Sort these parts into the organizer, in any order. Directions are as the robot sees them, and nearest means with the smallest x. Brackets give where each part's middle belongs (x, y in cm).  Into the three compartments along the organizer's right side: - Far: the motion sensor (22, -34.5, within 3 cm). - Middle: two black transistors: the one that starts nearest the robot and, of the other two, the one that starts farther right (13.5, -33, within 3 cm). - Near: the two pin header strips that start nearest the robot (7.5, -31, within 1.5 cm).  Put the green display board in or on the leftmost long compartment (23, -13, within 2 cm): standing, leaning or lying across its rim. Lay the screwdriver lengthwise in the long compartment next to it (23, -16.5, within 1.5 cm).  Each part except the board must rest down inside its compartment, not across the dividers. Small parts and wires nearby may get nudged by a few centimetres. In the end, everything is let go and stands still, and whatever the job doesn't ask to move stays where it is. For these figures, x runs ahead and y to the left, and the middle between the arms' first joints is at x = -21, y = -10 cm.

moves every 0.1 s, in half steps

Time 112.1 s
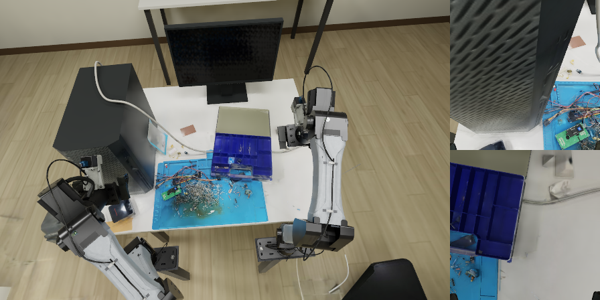C557 R553664363494589546600501509092 L410662331493555583600500508092

R491512495497506501460
R484524490497512503460
R465548479494522506476
R454560468497530509493
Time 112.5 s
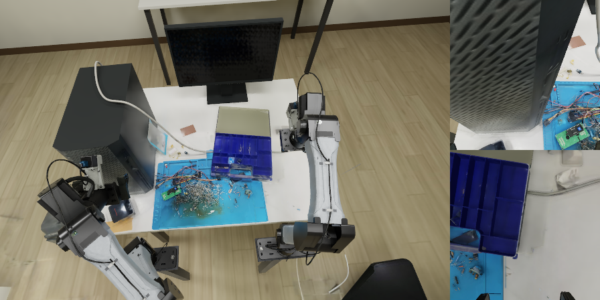C557 R548672362494591541600504506048 L410662331493555583600500508092

R442578456495540513500
R437592450495550515500
R435602449492554516500
R437604452494556517500
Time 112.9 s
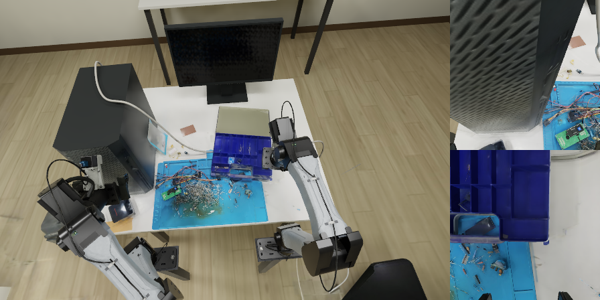C557 R535690353494593536599510491047 L410662331493555583600500508092

R438604454496560518500
R438602454495564519500
R442598456498560518500
R444594461500554517500
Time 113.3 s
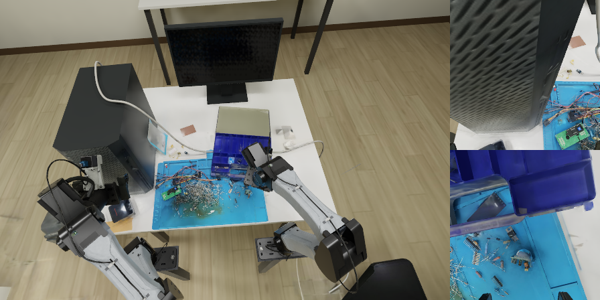C557 R522709344495594532594516470047 L410662331493555583600500508092

R461582473497546508500
R478572486494538500500
R493560502492528493500
R502550507491518488500
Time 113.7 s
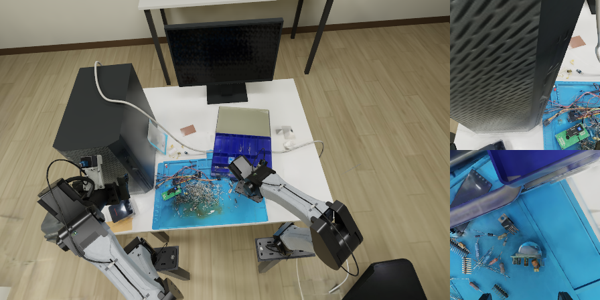C557 R518722341500596527588513455047 L410662331493555583600500508092

R503526510496510492500
R504510508502506494500
R502498507505504498500
R502498507
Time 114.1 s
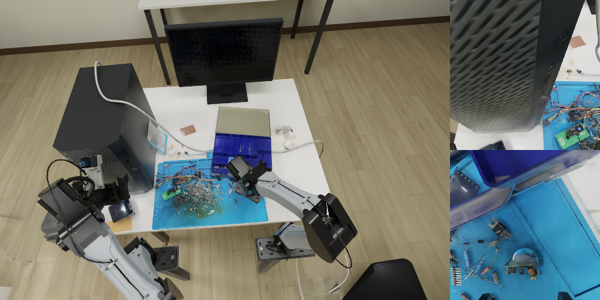C557 R518724341503597525587510452047 L410662331493555583600500508092

R502498507
R502498507
R502498507
R500498506
R500498506
R501498504
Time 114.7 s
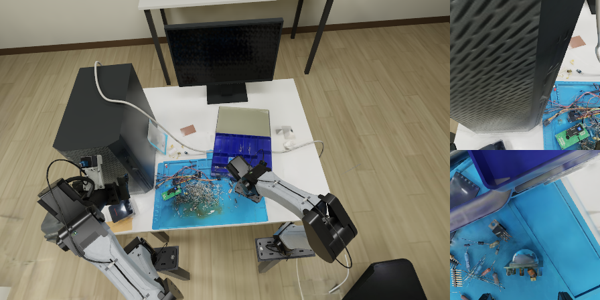C557 R518724342503597525587510452047 L410662331493555583600500508092

R501498504
R501498504
R501498504
R501498504
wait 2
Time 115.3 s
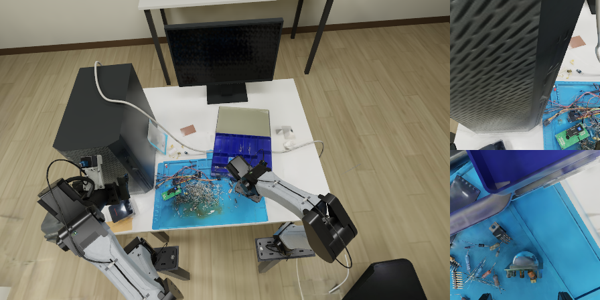C557 R519724342504596526587510452047 L410662331493555583600500508092

hold
hold
R497512503498498499500
R495522507495496496500
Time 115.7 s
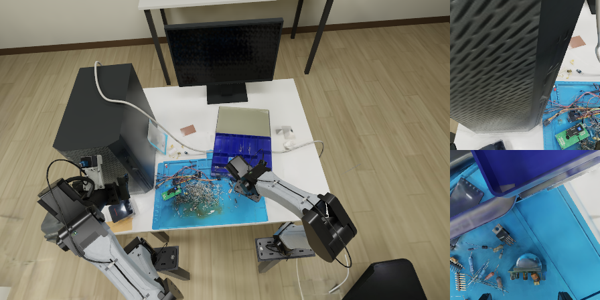C557 R518725343504596527587510452047 L410662331493555583600500508092

R498532506492496493500
R500536506490496492500
R502532505492496493500
R505530504492496493500
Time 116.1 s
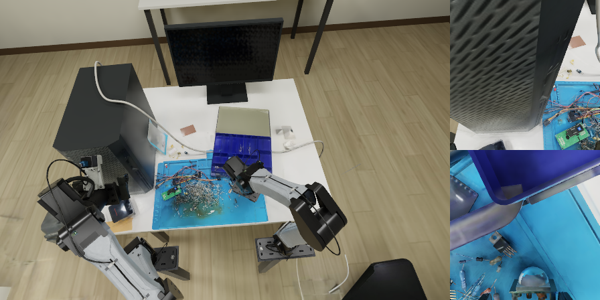C557 R517730344507597523588505452047 L410662331493555583600500508092

R507528505492496493500
R508528503492496493500
R508520503493498495500
R508510501
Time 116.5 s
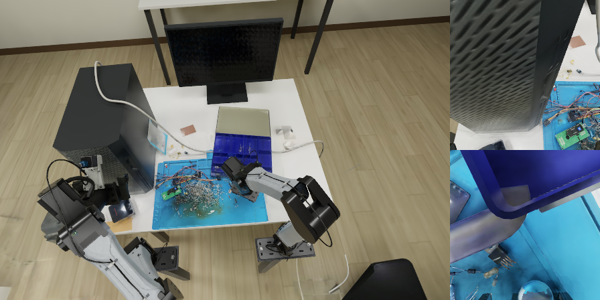C557 R517734344509597520588501453047 L410662331493555583600500508092

R508504501496498499465
R506504500498498499465
R506502500498498499482
R506504500498500499482
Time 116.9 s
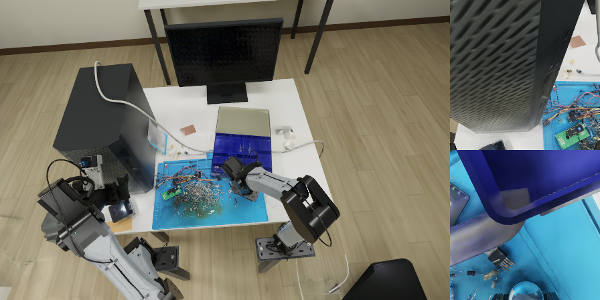C557 R517734345509597520588501453031 L410662331493555583600500508092

R506504500498500499482
R506504500
R507504498
R507504498
R507504498
R507502498
R507502498
R507502498
R506502500
R507504498
R507502498
R507502498
R507502498
R504502499
R505504498
R507484498503500503490
R507466498508500507490
R505430508514506514490
R500402517517512517490
R507382551511530517490
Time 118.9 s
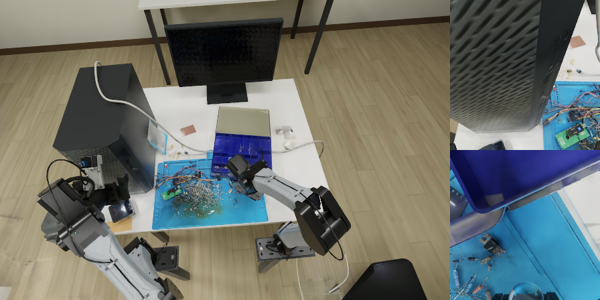C557 R520725344508597523586505450031 L410662331493555583600500508092

R507366586507548517490
R523390623504568518490
R534428640498578518490
R545464646493584519490
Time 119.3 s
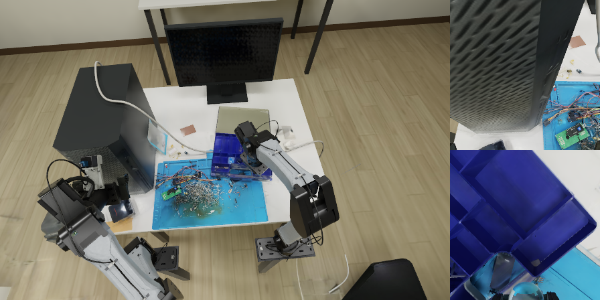C557 R526709365511597520562509422031 L410662331493555583600500508092

R546480650494584521490
R544492650498582523490
R545498646501580522490
R533512616502566518490
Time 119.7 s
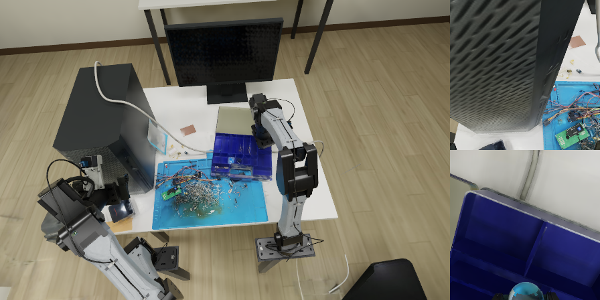C557 R536709390511599513523510403031 L410662331493555583600500508092

R522524591501554515490
R508536550494534511490
R500544530491520507490
R496548511487510506490
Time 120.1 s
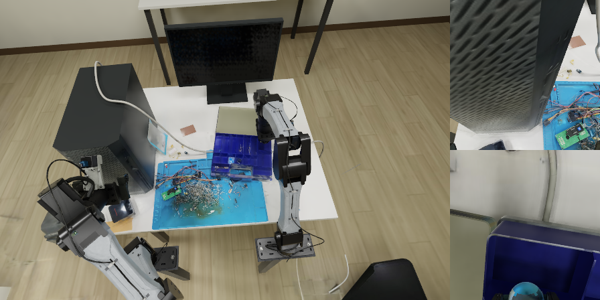C557 R538717398510599507506506400031 L410662331493555583600500508092

R495550509488506504490
R495546507488506504490
R495542509490504503490
R497524509494504504490
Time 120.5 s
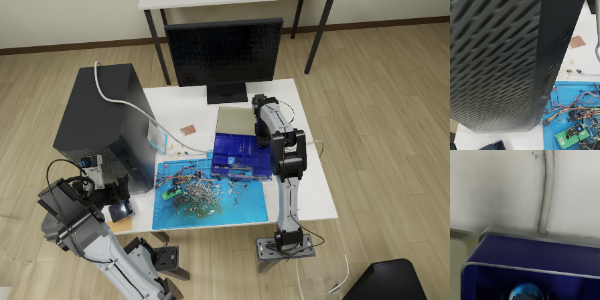C557 R538725398511599500505499400031 L410662331493555583600500508092

R497508509
R495508507
R495508507
R495508507
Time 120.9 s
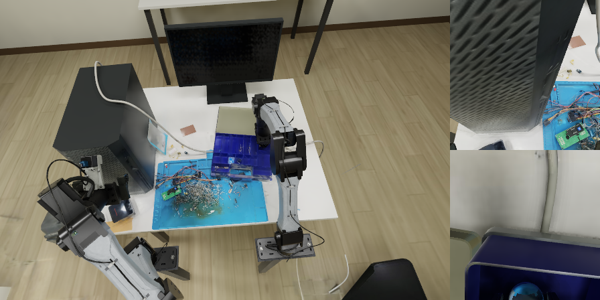C557 R538725398511599500505499400031 L410662331493555583600500508092

R496508505
R496508505
R496508505
R496508505
R496508505
R496508505
R497508503
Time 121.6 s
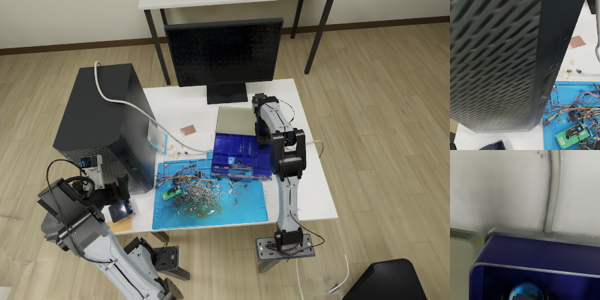C557 R538725399510600500504499400031 L410662331493555583600500508092

R496508501
R496508499
R496508499
R496508499
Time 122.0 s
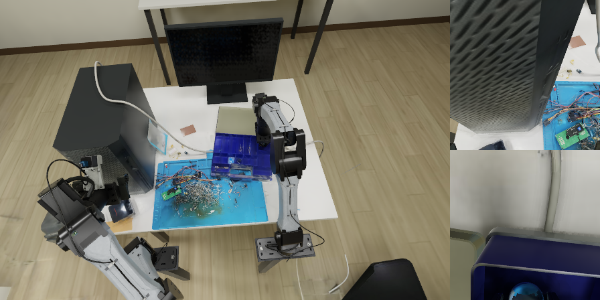C557 R538725399509600500504499400031 L410662331493555583600500508092

R498504499500500500514
R500500500500500500512
R501498498498500499509
R500494500
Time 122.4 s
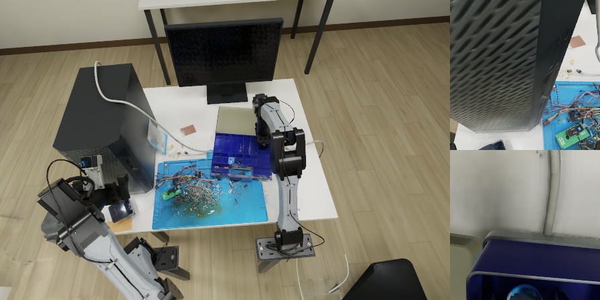C557 R538726399509600498503498400042 L410662331493555583600500508092

R497474501506498500500
R497458501511498500500
R496426499519498500500
R496394499526498503500
R488388481527476501500
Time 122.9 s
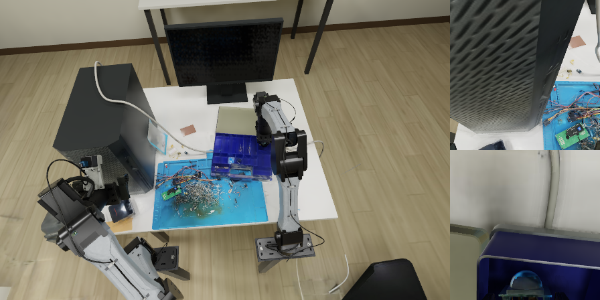C557 R538721399508600503503503400042 L410662331493555583600500508092

R479400463522452497500
R464436428513424492500
R445462406510402489500
R438470390509388486478
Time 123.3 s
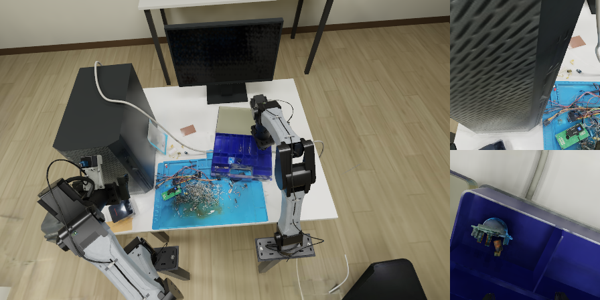C557 R533714387507599511536508407036 L410662331493555583600500508092

R441468392511382487478
R442468385514380486490
R437472379516378486500
R434478376517378489500
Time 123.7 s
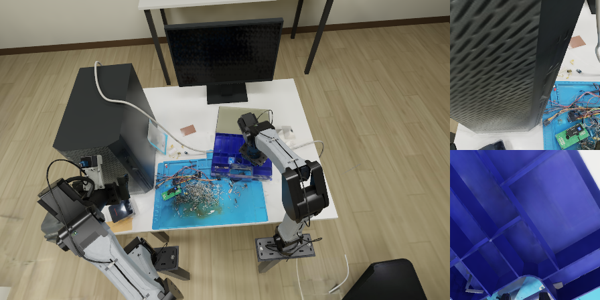C557 R522712368502598517582508444021 L410662331493555583600500508092

R435482379519378490500
R440492385518384492500
R442500390517388495500
R447524394516402497500
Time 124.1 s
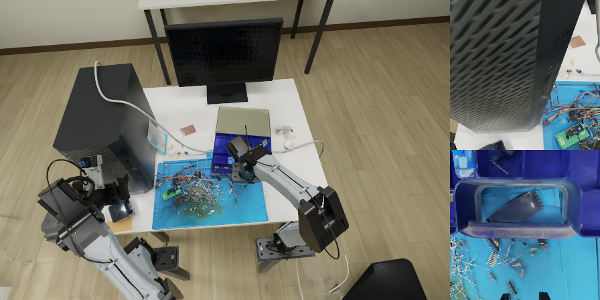C557 R511713349492597523600508499021 L410662331493555583600500508092

R446546396513414498500
R462562418506434496500
R475566444501452492500
R491556473497472490500
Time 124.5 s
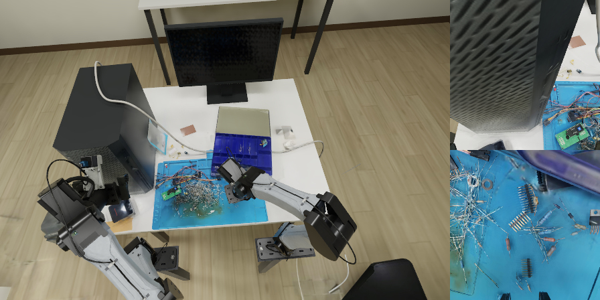C557 R505724337487597521595506531021 L410662331493555583600500508092

R497550486494482487500
R501530492496488492500
R500512494501490498500
R500500494504492501500
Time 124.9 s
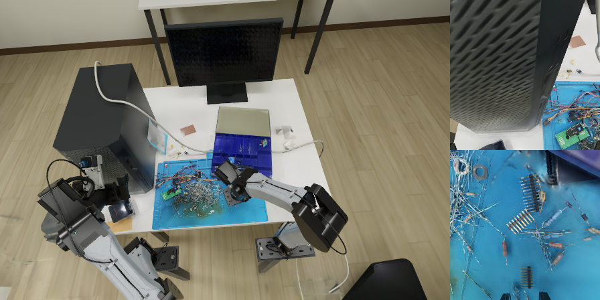C557 R505729337491598517594503535021 L410662331493555583600500508092

R500500494504492501500
R501500492502494501500
R501500492502494501500
R501500492502494501500
R501500492502494501500
R501500492502494501500
R501500492502494501500
R500498494504494501500
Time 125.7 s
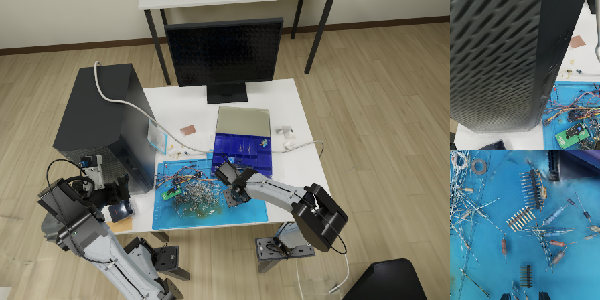C557 R505729336491598517593502536021 L410662331493555583600500508092

R499494497
R497492501
R497492503
R497492501
R497492501
R499492502
R499492502
R499492502
R499492502
R499492502
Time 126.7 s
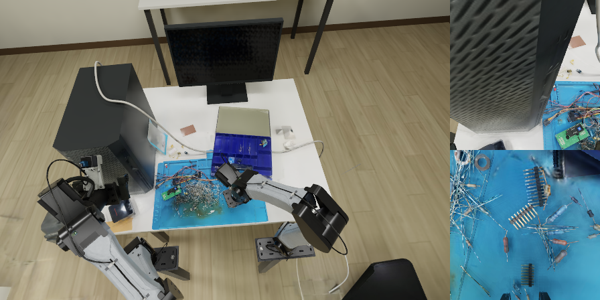C557 R505729336491598517593502537021 L410662331493555583600500508092

R499492502
R499494502
hold
hold
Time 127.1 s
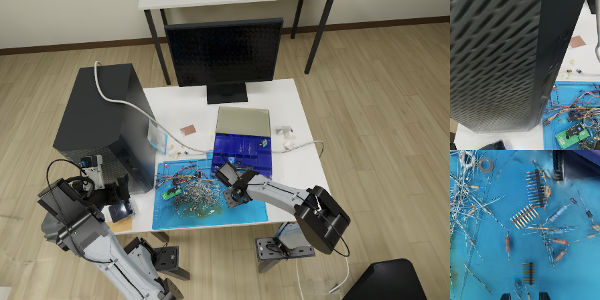C557 R505729336490598518593503538021 L410662331493555583600500508092

hold
R501512509499502497500
R503524514498504495500
R506536513493504491500
R509542505490502488500
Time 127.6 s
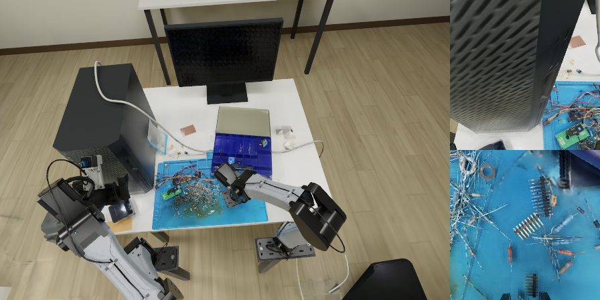C557 R504731337491598517592502538021 L410662331493555583600500508092

R509540505491502488500
R508536507493502491500
R509528505495504492500
R512520502494504494500
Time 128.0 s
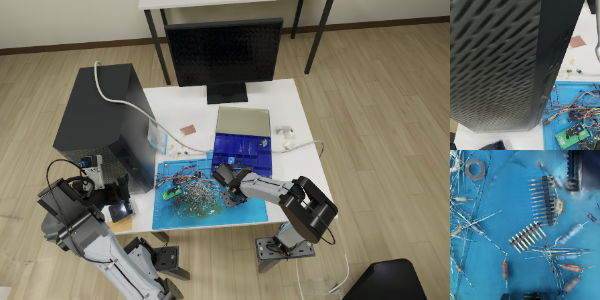C557 R503735337493599515592501538021 L410662331493555583600500508092

R510514502496504494484
R510514502496504494484
R511514500496504494500
R511514500496504494500
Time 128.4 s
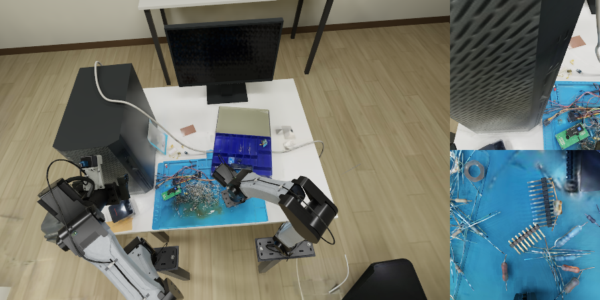C557 R503735337493599515592500538005 L410662331493555583600500508092

R511514500496504494500
R511514500496504494500
R511514500496504494506
R511514500496504494500
R511514500496502494500
R511514500496502494500
R508498496499502497500
R505482493501500503500
R506448500508498507500
R505414508514496514500
R511386523513476511500
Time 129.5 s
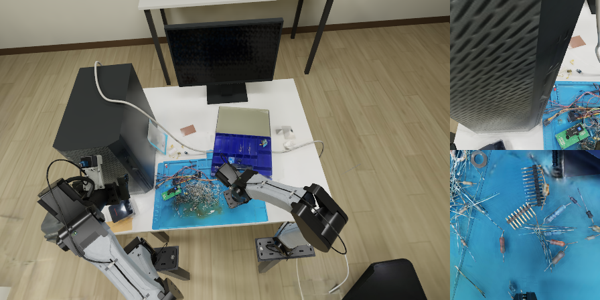C557 R506728336492598517592501540005 L410662331493555583600500508092

R516368538511456504500
R529380561513428500500
R543400575516408497500
R564436583518388492500
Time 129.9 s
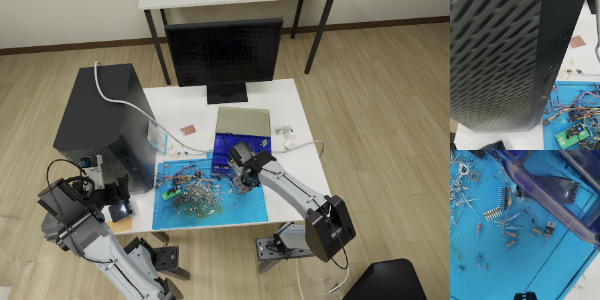C557 R515712346489598519578496563005 L410662331493555583600500508092

R569460585519374488500
R569484580517376487500
R563496574517380489500
R539508557510402495500
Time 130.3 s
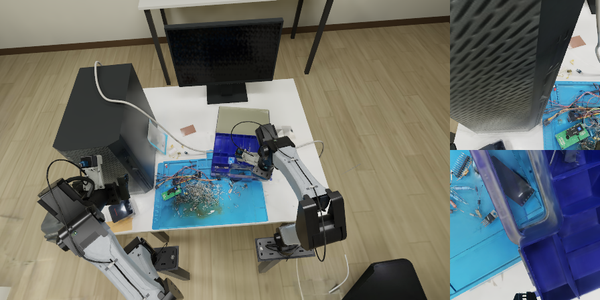C557 R528711357487598518542489590005 L410662331493555583600500508092

R520518545506420500500
R501530528499448504500
R495536519492470505500
R491540514485484505500
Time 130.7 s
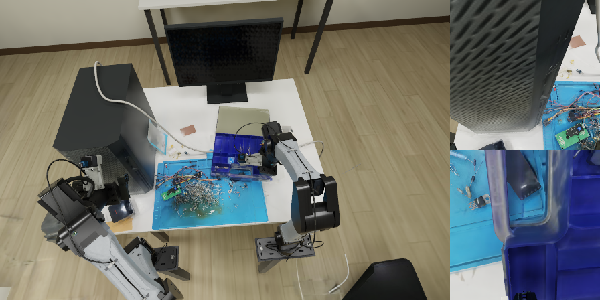C557 R532718361485598510511492599005 L410662331493555583600500508092

R491546512482492504500
R493540514485498505500
R492532516487500506500
R492514516494500506500
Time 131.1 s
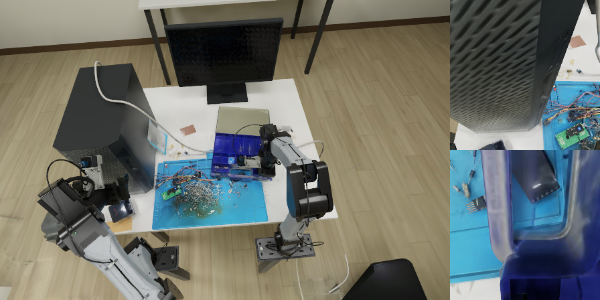C557 R532725361486599500509501600005 L410662331493555583600500508092

R493504512497502508500
R495504509497502508500
R493504508497502508500
R493504508496500505500
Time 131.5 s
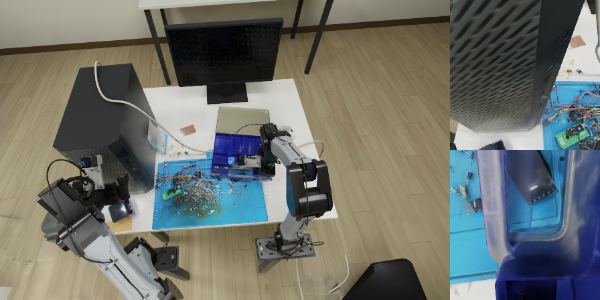C557 R532725362485599500509501600005 L410662331493555583600500508092

R495504509496500505500
R495504509498500506500
R494504506498502506500
R494504506496502505500
R494504504496502505500
R494504506496502505500
R494504506496502505500
R494504506496502505500
R494504506496502505500
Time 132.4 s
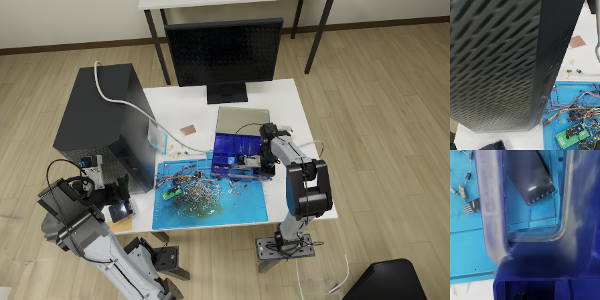C557 R531725362485599500508501600005 L410662331493555583600500508092

R494504506498502506500
R497504503
R497504501
R497504501
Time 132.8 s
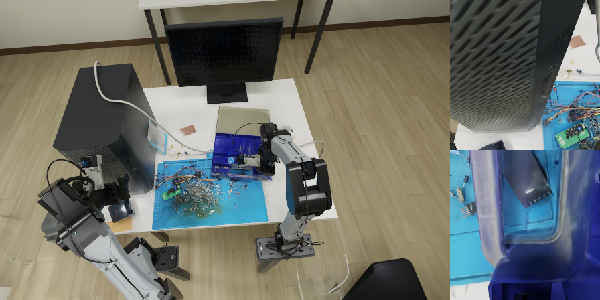C557 R531725362484599500509501600005 L410662331493555583600500508092

R497504501
R497504501
R497504501
R497504501
R498502499500500500514
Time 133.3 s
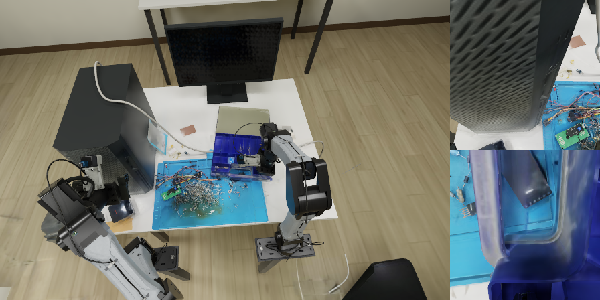C557 R531726363483599500509501600008 L410662331493555583600500508092

R500500500501500498506
R501482496504498499500
R502464501513500500500
R499430502525498501500
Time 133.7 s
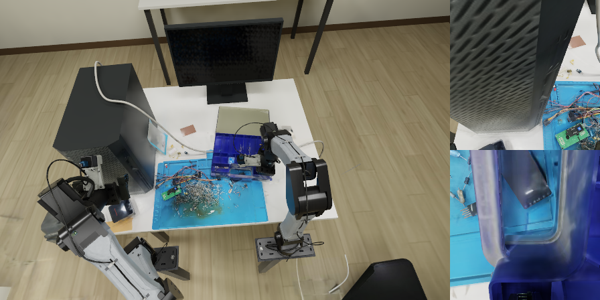C557 R531724363483599502509500600011 L410662331493555583600500508092

R495398502539498504500
R457404508535490508500
R417430511522482510500
R374460520509476512500
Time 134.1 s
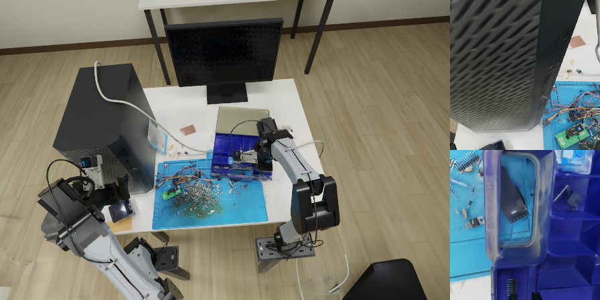C557 R523712365479596516501484599011 L410662331493555583600500508092

R352472527506478513500
R340482530503482514507
R340484531501484515507
R339484533500484517500
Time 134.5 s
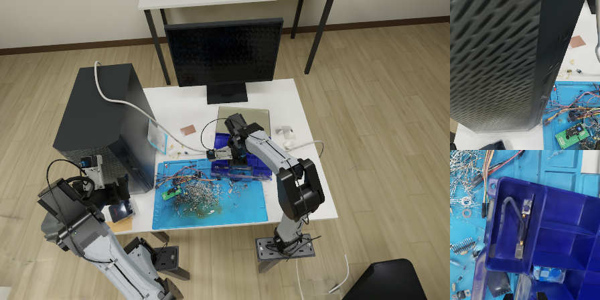C557 R497712370472595513487483598018 L410662331493555583600500508092

R339486533502482518500
R342496530500484517500
R346506527501486515500
R378524520498490512500
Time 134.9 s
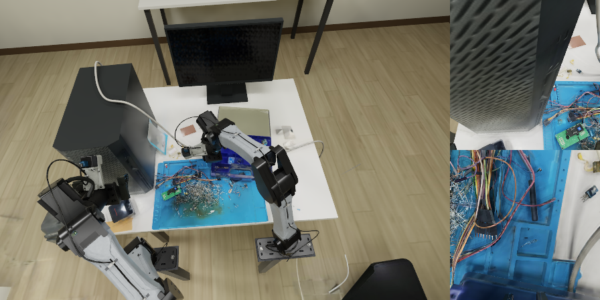C557 R472715375465593509477482596018 L410662331493555583600500508092

R408538514497492508500
R446538508494498504500
R466534507495500502500
R478512503
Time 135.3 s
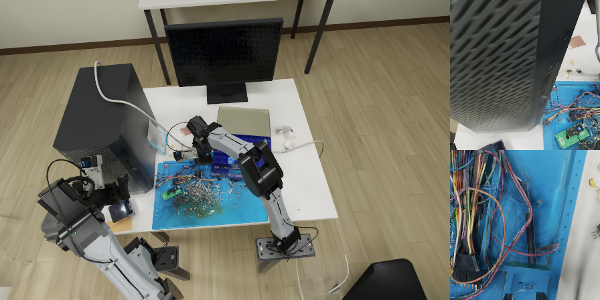C557 R464725376465594505475486596018 L410662331493555583600500508092

R480494501
R480482501502500505500
R480480501502500505500
R483480500502500505500
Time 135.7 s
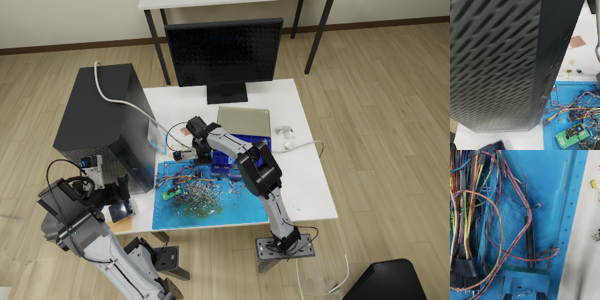C557 R464725377465593505475486596018 L410662331493555583600500508092

R485484499
R487484500
R487484500
R487484500
R485484499
R485484499
R487486500
R490488498
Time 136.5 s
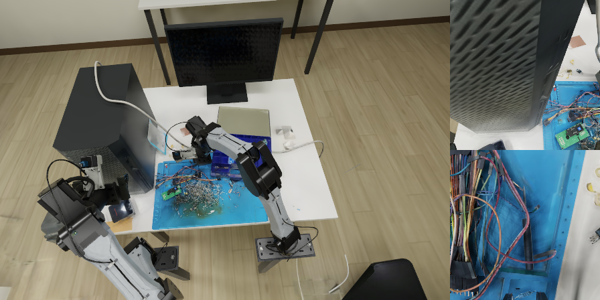C557 R463724377464593505475485596018 L410662331493555583600500508092

R492488499
R492490499
R492490499
R492490499
R492490499
R492490499
R492490499
R494492500
R496494499
R498496499
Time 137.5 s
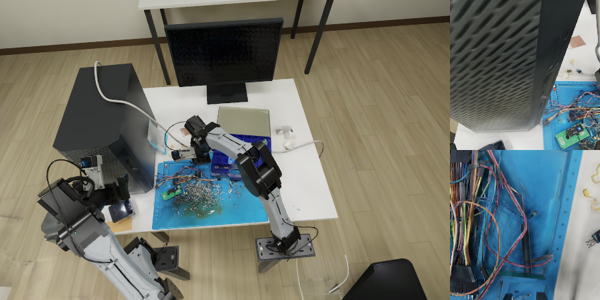C557 R462723377463593506476485596018 L410662331493555583600500508092

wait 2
R497510501498502499500
R496522505496506499500
R492534504496506499500
R492546504494506498500
R494546500494504498500
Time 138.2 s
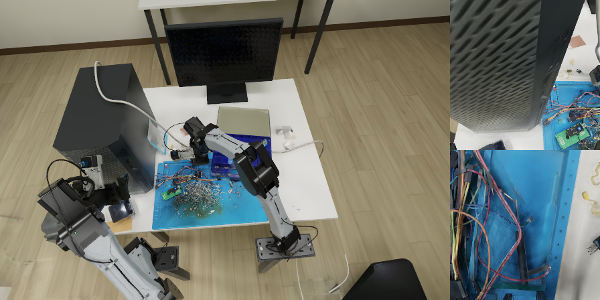C557 R460726378463593506478485596018 L410662331493555583600500508092

R496544499494502498500
R496542499495502496500
R495544496495502496500
R495542496
